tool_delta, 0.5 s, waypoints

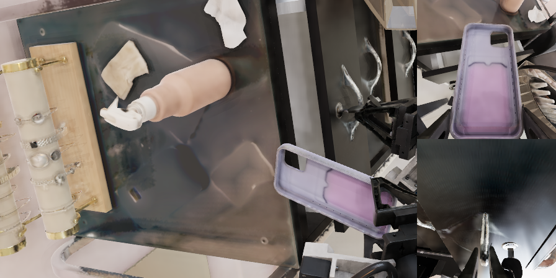R -223 790 -282, -99 15 -1, -15 -99 1, 11. L -142 591 -327, -64 73 24, 9 -24 97, 78. Camera 1543, -49 79 -38, 85 53 0

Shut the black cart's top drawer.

R498499484501500499489 L500500500500500500489
